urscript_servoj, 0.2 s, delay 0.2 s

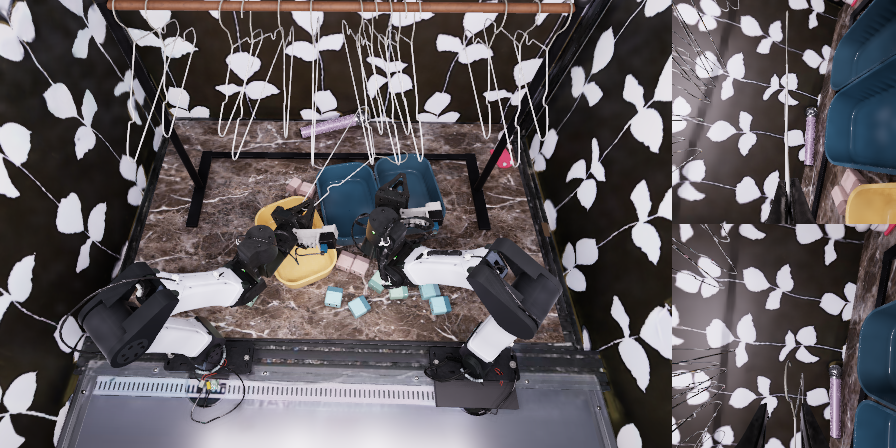R joints 50 94 41 55 70 81, 355 -126 235, 94 -35 0, -4 -11 -99, 24. L joints -41 75 20 54 -12 72, 308 79 203, 87 -49 -5, -19 -24 -95, 4. Camera -170 9 961, 49 1 -87, 3 -100 0
servoj([0.8677, 1.6325, 0.7205, 0.9526, 1.2178, 1.4224]) # right
rq_move(190) # right
servoj([-0.7180, 1.3004, 0.3469, 0.9379, -0.2107, 1.2640]) # left
rq_move(245) # left

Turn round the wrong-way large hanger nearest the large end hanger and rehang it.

servoj([1.0328, 1.3270, 0.5611, 1.0164, 1.1431, 0.6240]) # right
rq_move(188) # right
servoj([-0.6715, 0.9873, 0.2268, 0.6485, -0.3288, 0.3884]) # left
rq_move(255) # left
